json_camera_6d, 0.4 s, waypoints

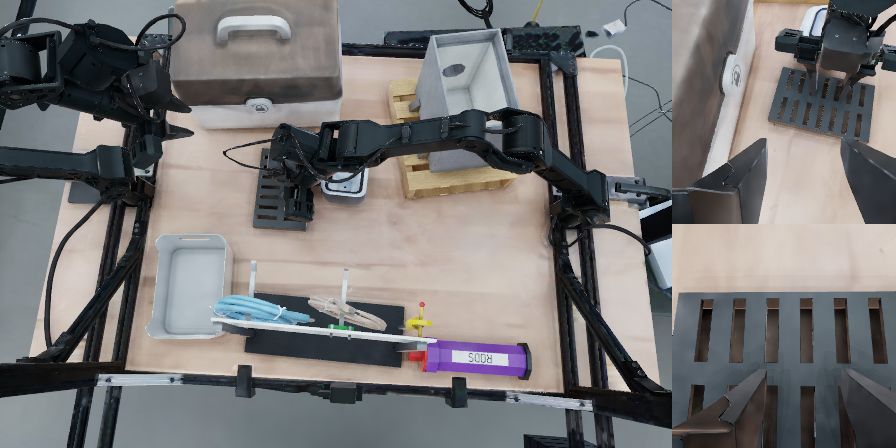R -100 -78 953, -55 21 81, 6 -95 29, 39. L -245 -166 762, 63 9 77, 19 95 -26, 39. Camera 942, 0 -27 -96
{"right": {"position": [-0.100, -0.078, 0.953], "rotation": [-0.832, -0.212, -0.512, 0.063, -0.954, 0.294], "gripper": 0.039}, "left": {"position": [-0.245, -0.166, 0.762], "rotation": [0.755, -0.309, -0.578, 0.188, 0.947, -0.260], "gripper": 0.039}}

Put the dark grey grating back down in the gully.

{"right": {"position": [-0.104, -0.078, 0.958], "rotation": [-0.841, -0.202, -0.502, 0.074, -0.962, 0.264], "gripper": 0.039}, "left": {"position": [-0.245, -0.166, 0.762], "rotation": [0.761, -0.313, -0.569, 0.192, 0.945, -0.263], "gripper": 0.040}}
